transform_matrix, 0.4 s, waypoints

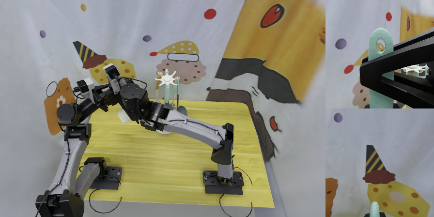R 250 202 467, 79 62 -1, 62 -78 8, 8. L 248 200 422, 61 -74 27, -77 -64 1, 19. Camera -165 0 926, 54 1 -84, 4 -100 1
right matrix: -0.043 0.617 0.786 0.250 0.067 -0.783 0.618 0.202 0.997 0.079 -0.007 0.467; gripper: 0.008
left matrix: -0.165 -0.771 0.615 0.248 0.212 -0.636 -0.742 0.200 0.963 0.008 0.269 0.422; gripper: 0.019

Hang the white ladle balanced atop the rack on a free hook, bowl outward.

right matrix: -0.034 0.624 0.781 0.240 0.077 -0.777 0.624 0.194 0.996 0.082 -0.021 0.466; gripper: 0.034
left matrix: -0.164 -0.777 0.608 0.248 0.211 -0.630 -0.747 0.200 0.964 0.006 0.267 0.421; gripper: 0.007
